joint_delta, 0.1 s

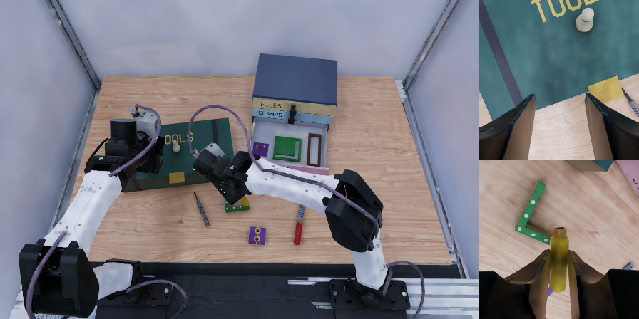R joints 61 114 94 -50 21 16, 252 39 98, 46 9 -88, 61 -76 24, 18. L joints -4 69 50 -26 3 7, 325 278 153, 70 -11 -70, -19 -98 -4, 50. Camera -176 13 974, 52 2 -85, 1 -100 -1

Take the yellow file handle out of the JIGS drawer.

R615558535396632798482 L517505531453557526501
